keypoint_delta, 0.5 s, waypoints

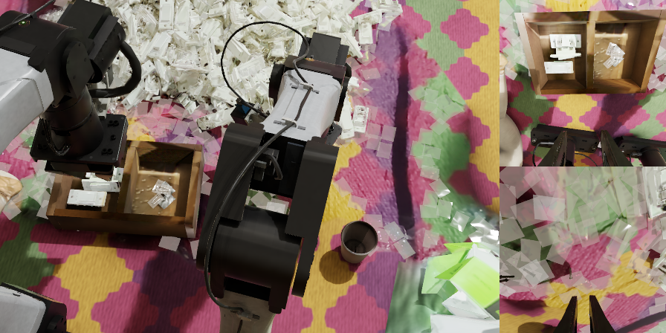R 76 818 430, 3 100 8, 55 -8 83, 13. L -198 705 369, 0 100 -1, 100 0 -8, 34. Camera 870, 0 88 47, 100 0 0

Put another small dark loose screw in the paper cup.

R497511499497500492498501502 L500502499503500496494500497
